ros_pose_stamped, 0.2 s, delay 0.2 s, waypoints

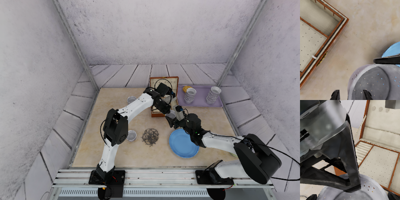R 335 -82 165, 78 56 -28, 58 -81 0, 77. L 364 -59 166, 15 -50 -86, -79 -58 20, 26. Camera -121 50 851, 65 1 -76, 0 -100 -1
right_pose: {position: {x: 0.3348, y: -0.0816, z: 0.1653}, orientation: {x: -0.762, y: -0.243, z: -0.571, w: 0.185}}
right_gripper: {position: 0.0767}
left_pose: {position: {x: 0.3643, y: -0.0589, z: 0.1658}, orientation: {x: 0.870, y: -0.414, z: 0.180, w: 0.199}}
left_gripper: {position: 0.0261}

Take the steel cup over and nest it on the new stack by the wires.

right_pose: {position: {x: 0.3351, y: -0.0812, z: 0.1655}, orientation: {x: -0.762, y: -0.245, z: -0.569, w: 0.186}}
right_gripper: {position: 0.0661}
left_pose: {position: {x: 0.3642, y: -0.0587, z: 0.1661}, orientation: {x: 0.871, y: -0.411, z: 0.181, w: 0.200}}
left_gripper: {position: 0.0000}
